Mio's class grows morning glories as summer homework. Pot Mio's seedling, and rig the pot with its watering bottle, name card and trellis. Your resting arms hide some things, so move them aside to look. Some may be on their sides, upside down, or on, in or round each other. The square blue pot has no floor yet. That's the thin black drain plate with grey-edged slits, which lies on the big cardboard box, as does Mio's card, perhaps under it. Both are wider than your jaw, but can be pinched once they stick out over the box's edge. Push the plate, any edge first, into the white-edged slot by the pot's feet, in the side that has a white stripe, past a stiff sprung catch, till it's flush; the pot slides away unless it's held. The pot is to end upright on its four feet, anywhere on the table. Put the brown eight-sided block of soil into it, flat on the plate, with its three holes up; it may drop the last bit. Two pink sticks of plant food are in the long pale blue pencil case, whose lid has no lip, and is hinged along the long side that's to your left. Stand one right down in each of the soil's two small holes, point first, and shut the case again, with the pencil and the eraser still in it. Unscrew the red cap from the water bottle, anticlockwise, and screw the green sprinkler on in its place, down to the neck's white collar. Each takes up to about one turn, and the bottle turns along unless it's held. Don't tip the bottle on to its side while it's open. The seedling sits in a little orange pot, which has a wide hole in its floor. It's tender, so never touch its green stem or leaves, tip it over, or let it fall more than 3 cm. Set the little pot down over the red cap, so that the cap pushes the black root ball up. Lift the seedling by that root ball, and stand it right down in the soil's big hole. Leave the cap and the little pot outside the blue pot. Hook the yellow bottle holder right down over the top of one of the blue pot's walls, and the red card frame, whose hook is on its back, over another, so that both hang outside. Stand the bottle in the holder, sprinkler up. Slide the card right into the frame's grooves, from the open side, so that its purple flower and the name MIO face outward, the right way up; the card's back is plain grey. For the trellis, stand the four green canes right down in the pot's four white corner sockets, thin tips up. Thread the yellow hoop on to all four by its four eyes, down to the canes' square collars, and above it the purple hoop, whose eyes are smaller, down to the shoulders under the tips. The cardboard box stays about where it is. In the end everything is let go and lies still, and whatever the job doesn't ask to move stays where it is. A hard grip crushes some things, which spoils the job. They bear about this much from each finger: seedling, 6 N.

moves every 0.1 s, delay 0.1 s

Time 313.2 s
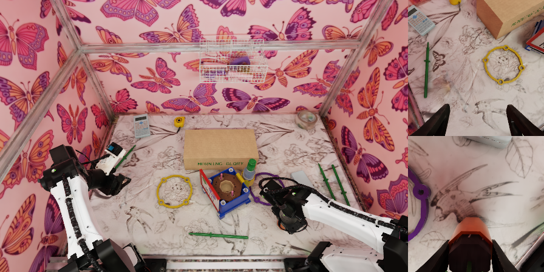C551 R574707318521597514550502414049 L423667346536577554585498447069

R502506498
R501504499
R501502499
hold
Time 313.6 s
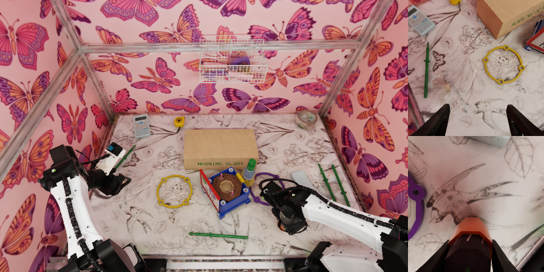C551 R575709317521597514550501414049 L423667346536577554585498447069

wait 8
R500501499499500499508
R500501499499500499508
R500500500499500499506
R498496502
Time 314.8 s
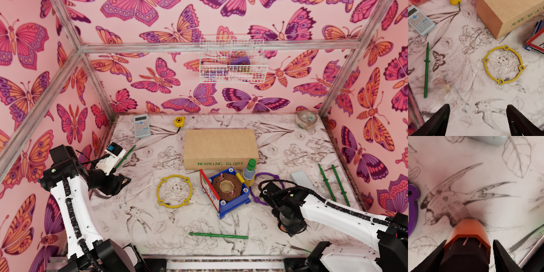C551 R576710316523597512550499414056 L423667346536577554585498447069

R498496503
R498496503
R499492501
R500488499499500501500
R496488498496500508500
R492489497492500514500
R492491496489500518500
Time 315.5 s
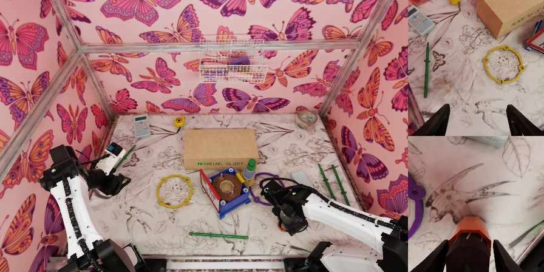C551 R575708317519598511549500413056 L423667346536577554585498447069

R490491496488498520500
R492492497491496517500
R493492498493495513500
R495494500497495508500
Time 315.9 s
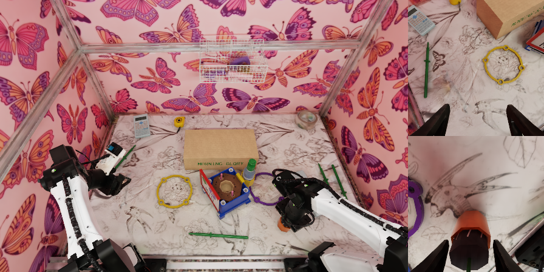C551 R575706317503600502547500412056 L423667346536577554585498447069

R497495502499496504500
R498497502500497502500
R498497502
R498497502
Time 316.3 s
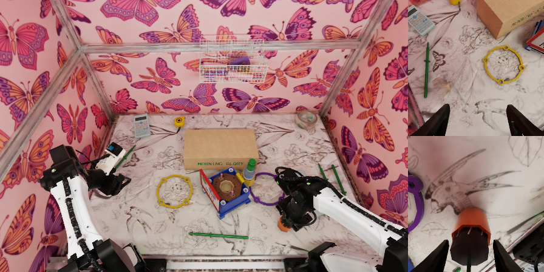C551 R575706317500600500549500413056 L423667346536577554585498447069

R498497502
R498497502
R498497502
R498497502
R499498501
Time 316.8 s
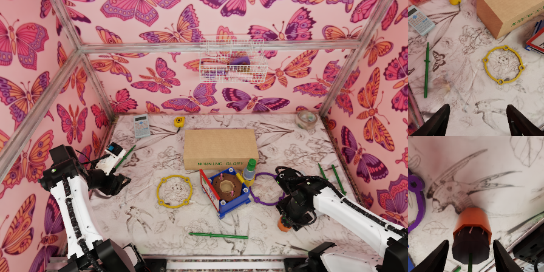C551 R574705317499600500550501413056 L423667346536577554585498447069

hold
hold
hold
hold
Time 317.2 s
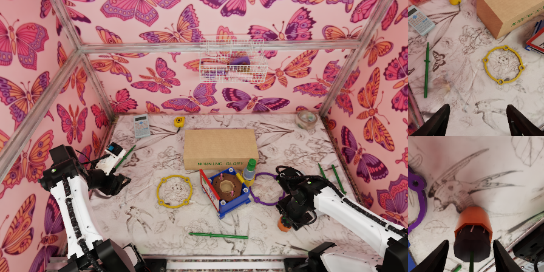C551 R574705317499600500550501413056 L423667346536577554585498447069

R500500500501500500482
R500500500501500500482
R500500500500500500490
hold
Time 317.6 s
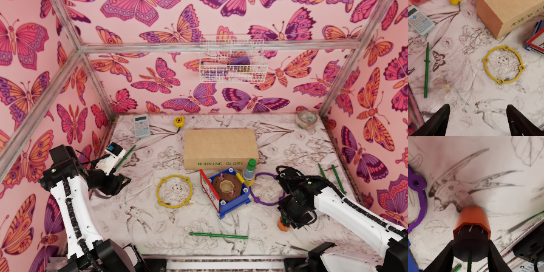C551 R574705317498600500550501413040 L423667346536577554585498447069

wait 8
R500499499
R501497499
R502492497499500499500
R502487496
R502483497
R502482497
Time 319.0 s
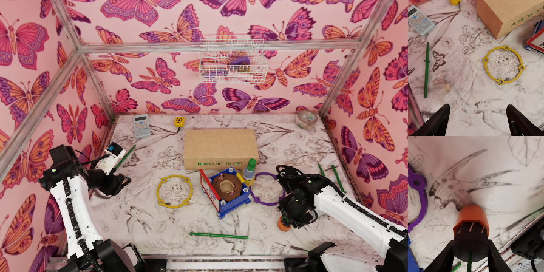C551 R574703317499600500550500413040 L423667346536577554585498447069

R503477494498500499500
R504472492497500498500
R502466493498499499500
R501463493499497499500
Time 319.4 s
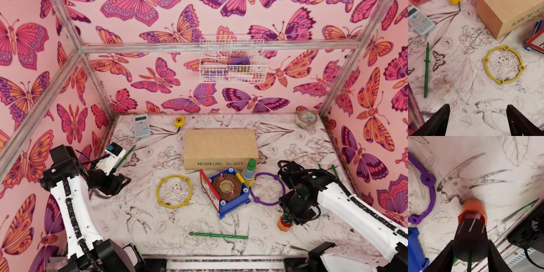C551 R574695317499600499550500413040 L423667346536577554585498447069

R495457497504492501500
R489452502507487502500
R478451509510478503500
R470453516511472503500
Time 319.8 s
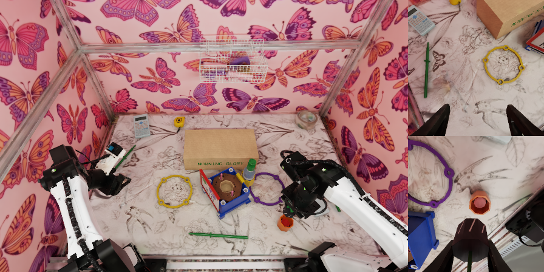C551 R571681320496600506557507418040 L423667346536577554585498447069

R462466521508466500500
R458477524506462498500
R456489525504460496500
R456493525504458495500
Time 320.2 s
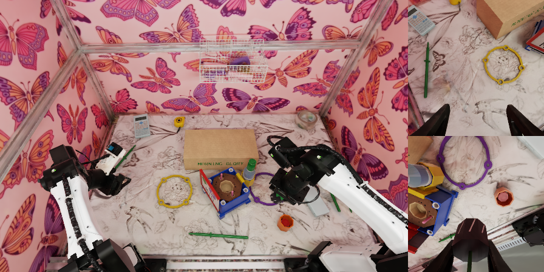C551 R558670328491599510580514442040 L423667346536577554585498447069

R455496524503457495500
R454496524503456496500
R455500523502456496500
R456503522501456495500
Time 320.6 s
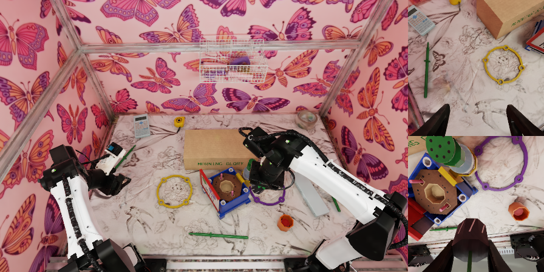C551 R545669336492599507596510474040 L423667346536577554585498447069

R456510522500456495500
R456516521499456495500
R461524518498460495500
R464528516498464495500
